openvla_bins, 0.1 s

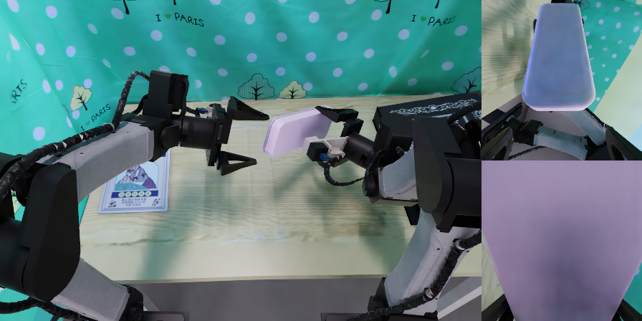R 167 -75 780, -68 -47 56, 18 -85 -50, 83. L 30 -39 657, 97 10 24, 21 -84 -50, 93. Camera 700, -4 -61 -79

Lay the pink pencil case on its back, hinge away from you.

128 128 128 128 128 128 198 131 128 129 128 128 128 255
